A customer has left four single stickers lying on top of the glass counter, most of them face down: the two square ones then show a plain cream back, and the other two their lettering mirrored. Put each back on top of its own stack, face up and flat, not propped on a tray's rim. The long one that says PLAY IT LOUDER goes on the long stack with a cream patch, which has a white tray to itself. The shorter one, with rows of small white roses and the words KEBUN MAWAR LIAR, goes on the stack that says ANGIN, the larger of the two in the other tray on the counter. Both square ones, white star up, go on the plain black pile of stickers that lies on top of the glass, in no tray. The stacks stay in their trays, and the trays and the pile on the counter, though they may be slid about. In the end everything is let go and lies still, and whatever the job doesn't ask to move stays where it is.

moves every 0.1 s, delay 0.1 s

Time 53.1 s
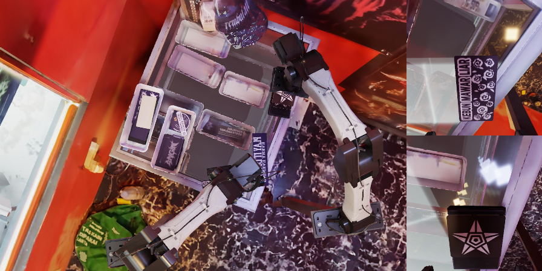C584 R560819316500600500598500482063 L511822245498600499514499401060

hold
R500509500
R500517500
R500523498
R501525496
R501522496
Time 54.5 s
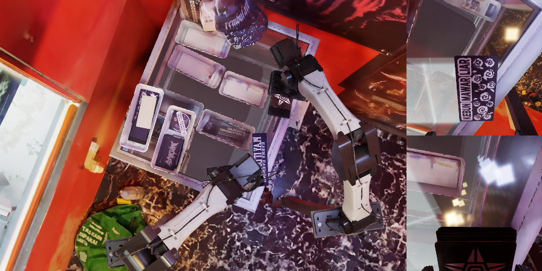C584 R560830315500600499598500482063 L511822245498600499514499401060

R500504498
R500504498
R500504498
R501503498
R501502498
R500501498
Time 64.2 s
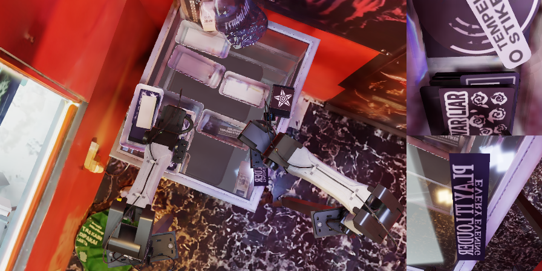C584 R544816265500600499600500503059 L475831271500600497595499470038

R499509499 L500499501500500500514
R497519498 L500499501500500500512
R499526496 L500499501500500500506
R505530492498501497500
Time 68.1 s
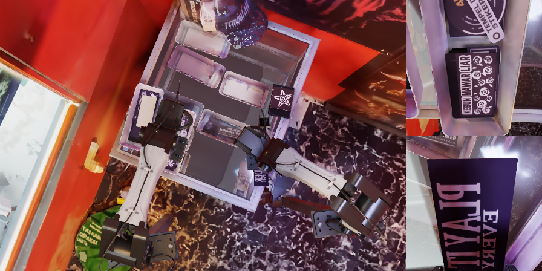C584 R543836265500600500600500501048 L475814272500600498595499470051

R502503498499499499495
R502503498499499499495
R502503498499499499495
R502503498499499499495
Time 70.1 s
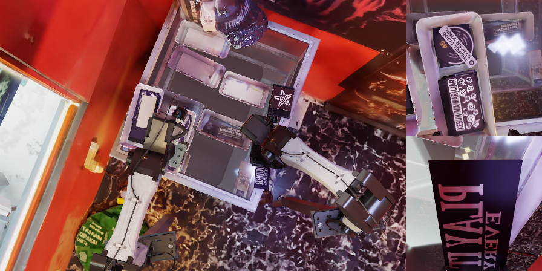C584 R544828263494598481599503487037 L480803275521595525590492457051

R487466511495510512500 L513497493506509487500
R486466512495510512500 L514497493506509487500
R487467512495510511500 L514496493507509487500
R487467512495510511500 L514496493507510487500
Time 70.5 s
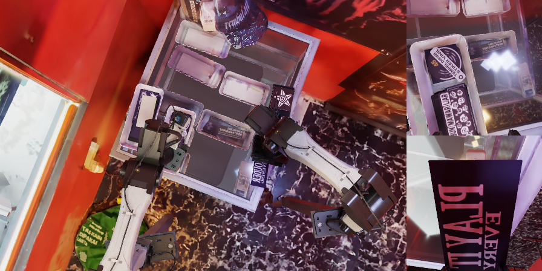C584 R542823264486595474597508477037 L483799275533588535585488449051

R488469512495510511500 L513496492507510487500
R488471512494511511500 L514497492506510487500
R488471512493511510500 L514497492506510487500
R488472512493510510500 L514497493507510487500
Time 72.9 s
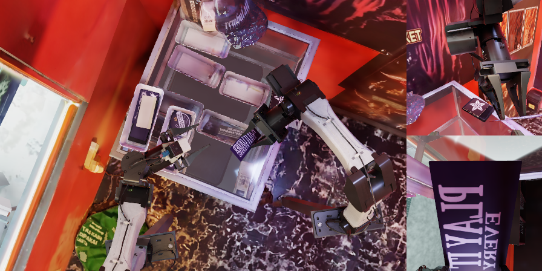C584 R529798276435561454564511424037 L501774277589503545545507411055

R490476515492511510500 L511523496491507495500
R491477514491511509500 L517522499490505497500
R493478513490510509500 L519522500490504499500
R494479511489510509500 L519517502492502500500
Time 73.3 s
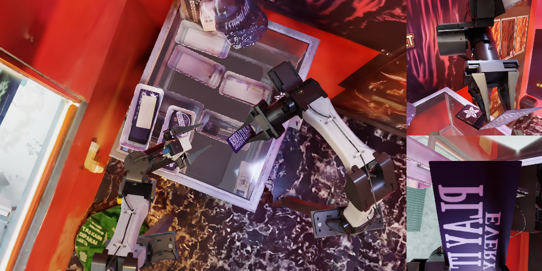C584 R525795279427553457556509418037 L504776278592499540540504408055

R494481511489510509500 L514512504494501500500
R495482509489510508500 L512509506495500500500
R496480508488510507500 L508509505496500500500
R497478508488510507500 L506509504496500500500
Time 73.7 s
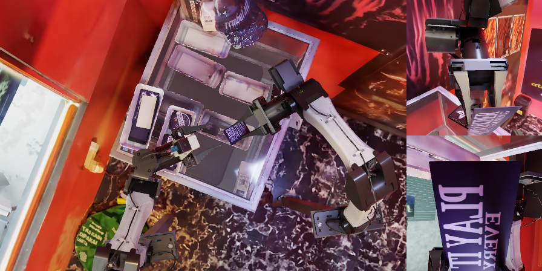C584 R522794282420545459548506413037 L508778278592500539539502408055

R499477507490509507500 L504509503496500500500
R501476505492508506500 L504508502496501500500
R502474502495505505500 L504508501496501500500
R503473501498503505500 L504509501496501500500
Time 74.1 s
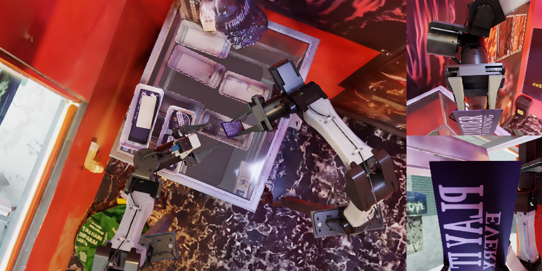C584 R521794284416539461541498409037 L508778278592501539539501408055

R504474502501502505500 L503508501497501500500
R504476502502502505500 L502505500
R504476502503502505500
R504476502503501506500
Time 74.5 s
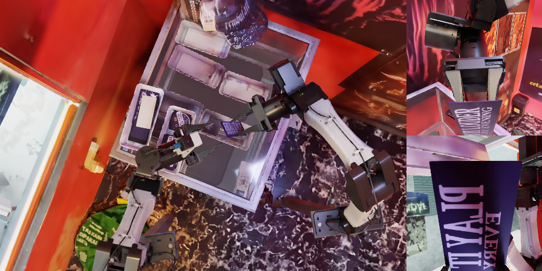C584 R521793283416537462539495408037 L509780279592502539539498408055

R503480502503501505500
R501489502502500503500
R500495501
R500497501
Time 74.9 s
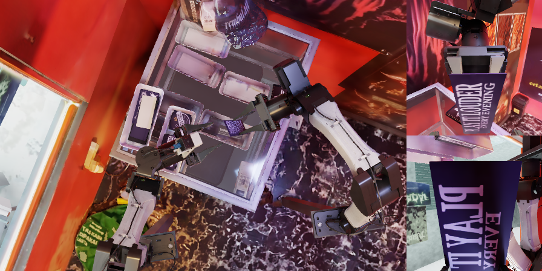C584 R522788284414535463539498408037 L509780279592502539539499408055

R500498501
R500498502
R500498501
R499498502
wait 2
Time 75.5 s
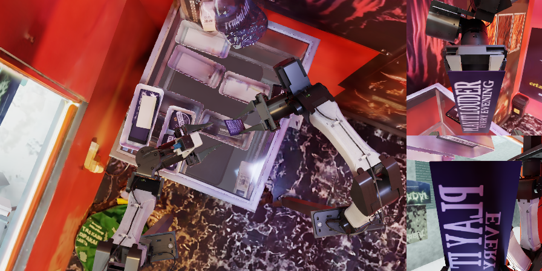C584 R521788284414534463539499408037 L509780279592502539539499408055

hold
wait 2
L507501503
L514501506
L519501510
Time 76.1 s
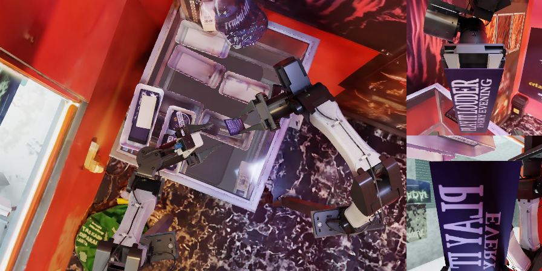C584 R521787284413534464539500408037 L510781278593502538538498407055

L519496514
L516493514
L513493513
L510493511
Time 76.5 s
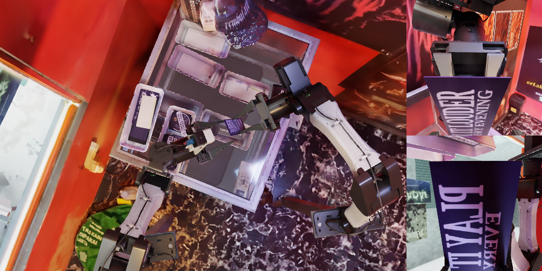C584 R521787284413534464539500408037 L517782280593503537537497407055

L508493509
L504493507
L502493506
L501493505
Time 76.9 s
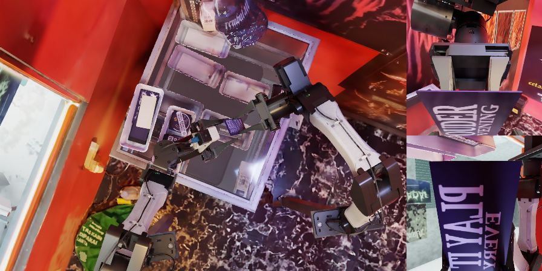C584 R521787284413534464539500408037 L519782282593503538538497407055

L501492505
L501493505
L501493504
L501495503
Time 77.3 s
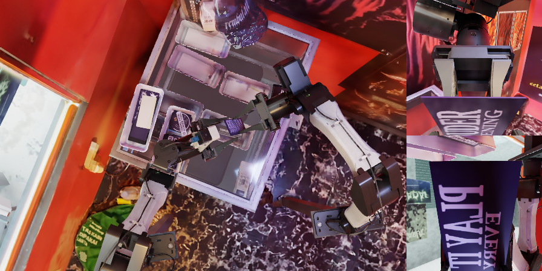C584 R521787284413534464539500408037 L519782282592503538538498408055

L500497502
L500498501
hold
hold
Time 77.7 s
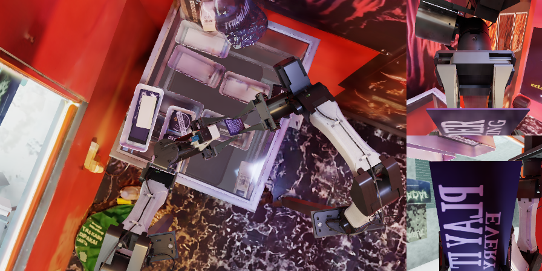C584 R521787284413534464539500408037 L519781283592502538538499408055

hold
L500500500499500500495
L500500500499500500495
L500500500500500500495
L500501500499500500495
L500501500499500500495
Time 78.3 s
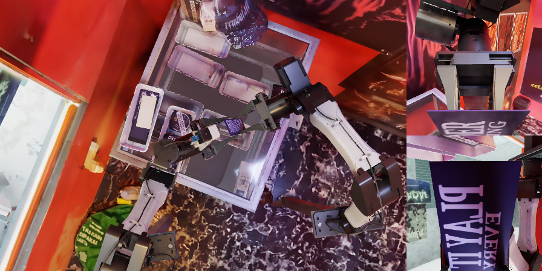C584 R521787284413534464539500408037 L519780283592502538538499408049

L500501500499500500495
L500501500500500500495
L500501500500500500495
L500501500500500500495
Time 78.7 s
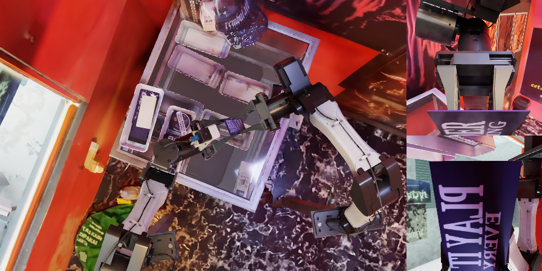C584 R521787284413534464539500408037 L519780283592502538538499408041

L500501500500500500495
L500501500500500500495
L500500500500500500495
L500501500500500500495
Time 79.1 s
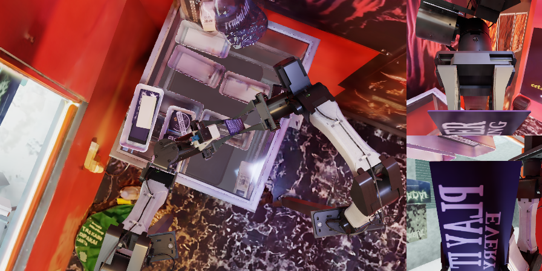C584 R521787284413534464539500408037 L519780283592502539539499408037

R500500500500500500521 L500500500500500500495
R500500500500500500521 L500500500500500500507
R500500500500500500510
hold
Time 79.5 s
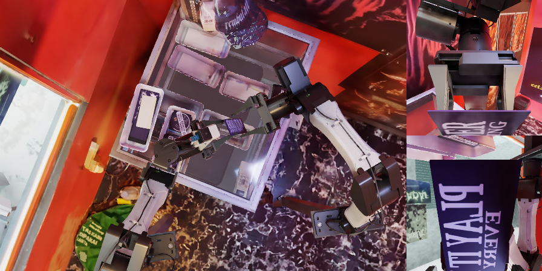C584 R521788284414535464539500408057 L519781283592502539539498408037

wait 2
R503499501504499499500 L496500500497499502500
R506498502507498499500 L493500500494497505500
R514497504518496497500 L482498501490493510500
R522497507527494496500 L472487503490489514500
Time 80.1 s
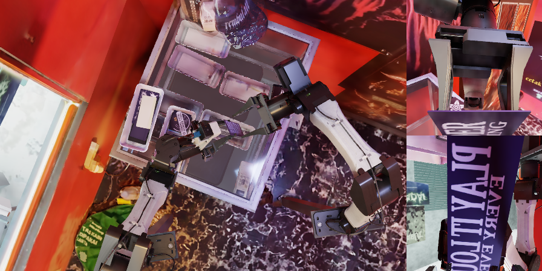C584 R522787284415537463540501408057 L519786282591513538540488409037

R530497508535492496500 L463482509491487518500
R535494507541490496500 L458484514492486520500
R540491503544489496510 L455490518492486522500
R543489500545488495510 L454496520491486523500
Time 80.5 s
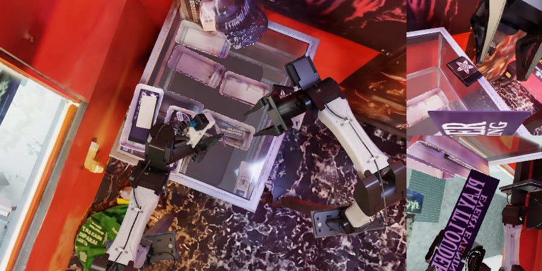C584 R531788285420552469547521414060 L508788283580543541555474420037

R547494496543488494515 L453500523490487524500
R550501493541489492511 L452507525487487525500
R551504492540489491515 L451516525484487525500
R551504491539489490511 L450517526484487525500
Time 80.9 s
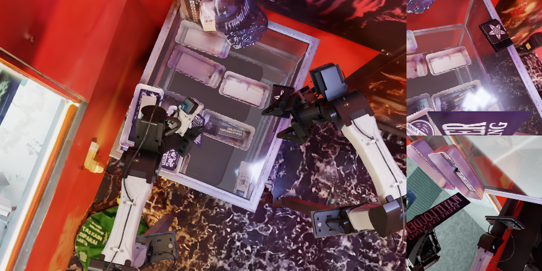C584 R545785284425565486557551435080 L495789287560570538572473435037

R550503492540488490505 L450518526483487525500
R549503493540488490500 L449519525482486526500
R545503494537489491500 L450521524481486526500
R540503495534489491500 L450522523481486526500
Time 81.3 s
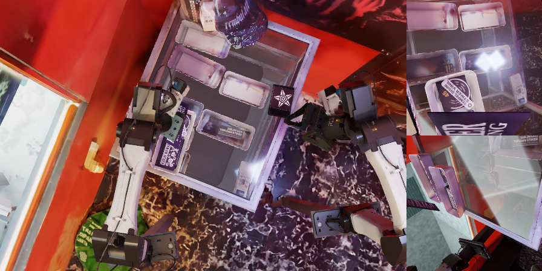C584 R560784282432573507566566464087 L482796293535591523585480452037

R529503496525491493500 L451522522480485526500
R520504497519493494500 L452523520479484526500
R511504498511495496500 L452526521487487519500
R507504497507497497500 L450530522495491512500
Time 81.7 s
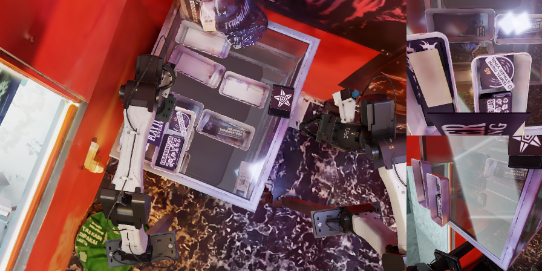C584 R569784281435573520572568486087 L470803299508600501594493466037

R505504497504499498500 L457524514498495506500
R504504497 L468517510500498503500
R504503497 L483509505
R504503497 L491506500
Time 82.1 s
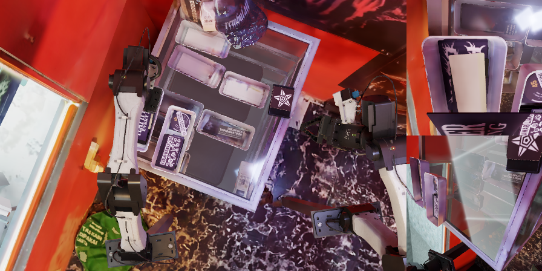C584 R569784281435574521573567489087 L459810304501600499596499473037

R503502498 L493506498
L493506498
L493506497
L494506497
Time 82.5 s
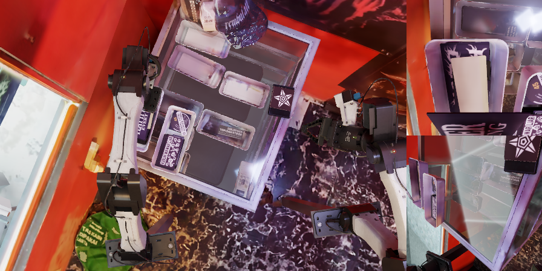C584 R570785281436574522574567490087 L459810305501600499596499472037

L494506497
L497505497
L498504497
L500503498
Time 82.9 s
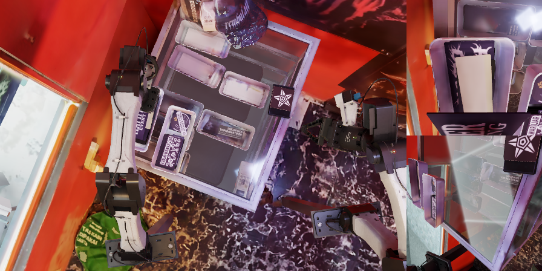C584 R570785281436574522574567490087 L457811305501600499596499472037

L500502498
hold
hold
hold
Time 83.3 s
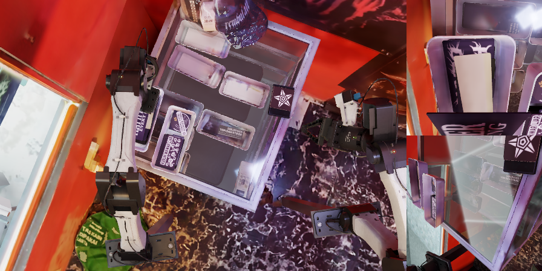C584 R570785281436574522574567490087 L457812304501600498596499472037

hold
L499505500
L499509501
L498516502
L498519502
L498523501
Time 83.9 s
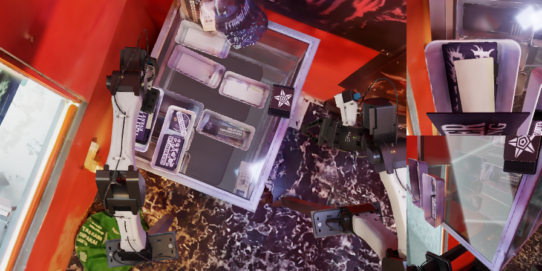C584 R570785281436574522574567490087 L457815305501600498596499472037

L498523500
L499521500
L500520499
L500517499
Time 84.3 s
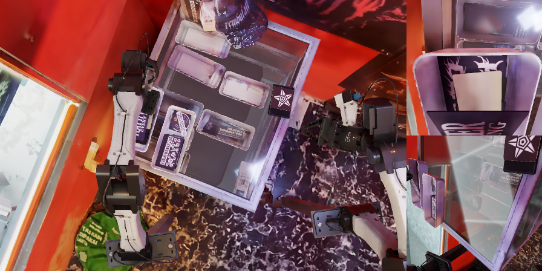C584 R570785281436574522574567490087 L456823305501600498596499472037

L500517498
L500514498
L500513499
L500511499
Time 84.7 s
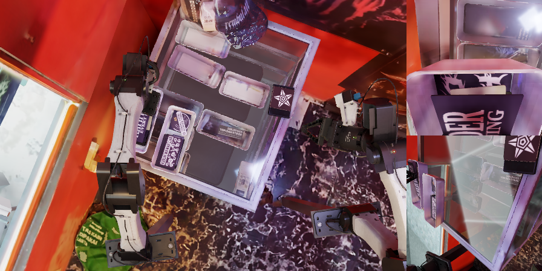C584 R570785281436574522574567490087 L456827305500600499596499472037

L500510499
L500507499
L500504499
L500504499
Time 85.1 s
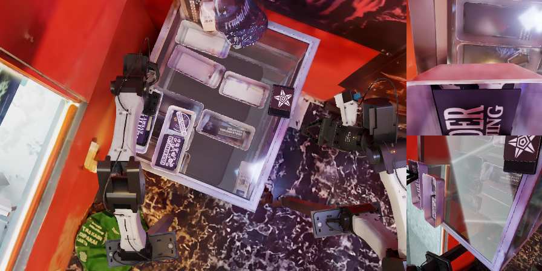C584 R570785281436574522574567490087 L456829305500600498596499472037

L500503500
L500503500
hold
hold
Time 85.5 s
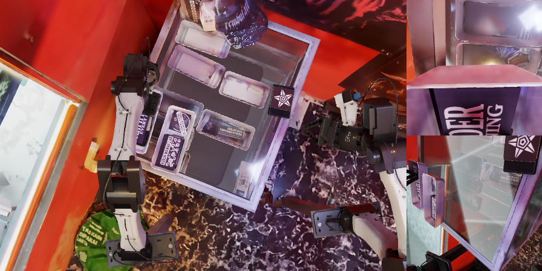C584 R570785281436574522574567490087 L456830304500600498596499472037

hold
hold
L500500500500500500514
L501500500500500500513
L501499500500500500507
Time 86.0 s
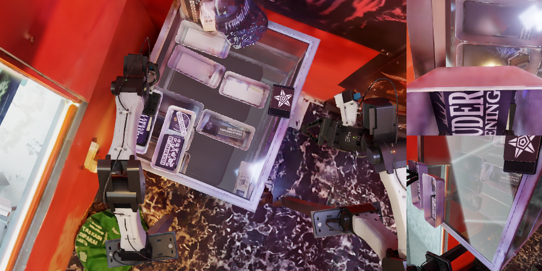C584 R570785281436574522574567490087 L456830304500600497596499472046

L501497501
L501497501
L501497501
L501497501
L501497501
L501497501
L501497501
L501491502
L501485503
L501472505
L501462507
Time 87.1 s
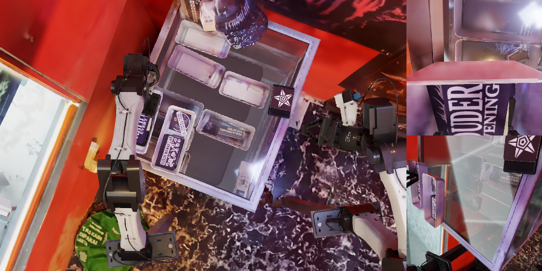C584 R570785281436574522574567490087 L456829303500600495596499472050

L501458508504500500500
L501456508504500500500
L499454493512498498513
L496454478520496495513
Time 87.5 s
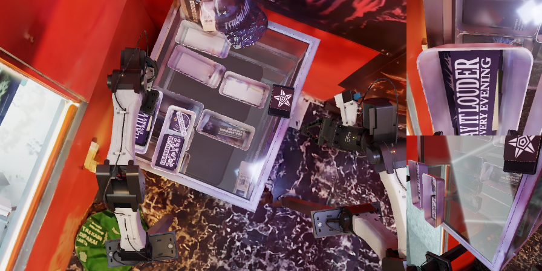C584 R570785281436574522574567490087 L456818304500600495596499472053

L493453452522495493519
L491451438522494492513
L493459438519495492519
L496470443516496492513
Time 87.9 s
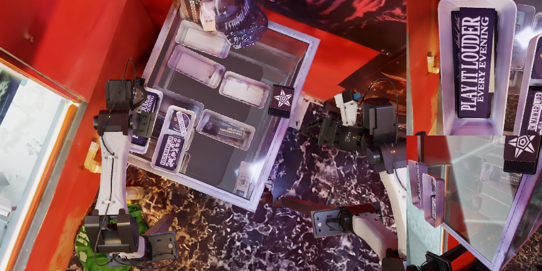C584 R570785281436574522574567490087 L452805289504598518597500477078

L499480460512498493506
L501486473509499494500
L503491488505500496500
L503496494503501497500
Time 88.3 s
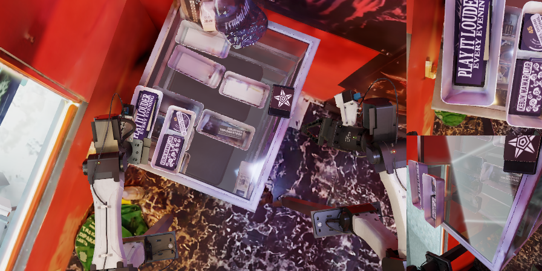C584 R570785281436574522574567490087 L450799275507595530598498481087

L503497497502501498500
L503497497502501498500
L503496498502501498500
L503496498502501498500
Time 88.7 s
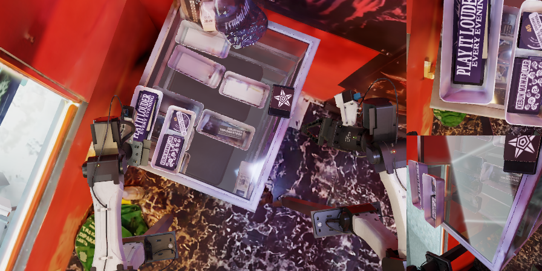C584 R570785281436574522574567490087 L451799275508595530598498481087

L502497499
L501498499
hold
hold
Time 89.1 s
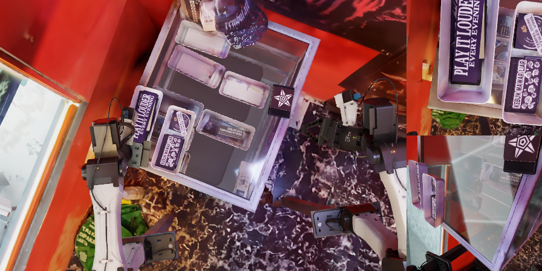C584 R570785281436574522574567490087 L451798274510595531598496480087

hold
hold
hold
hold
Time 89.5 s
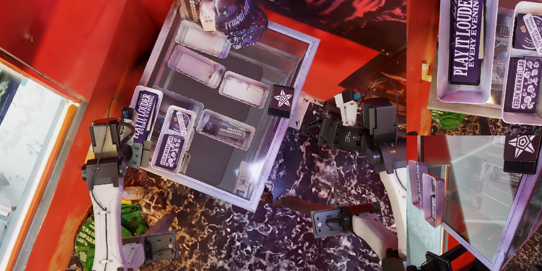C584 R570785281436574522574567490087 L451798274510594531598496480087

hold
hold
hold
hold
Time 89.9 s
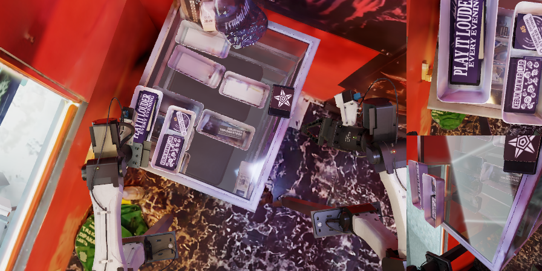C584 R570785281436574522574567490087 L451798274510594531598496480087

hold
hold
hold
hold
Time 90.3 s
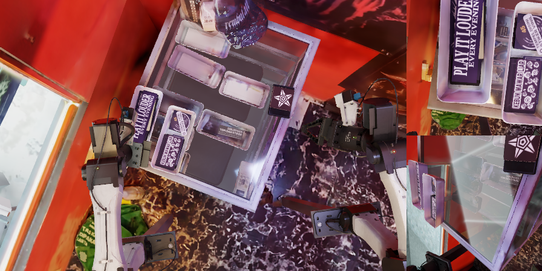C584 R570785281436574522574567490087 L451798274510594531598496480087

done
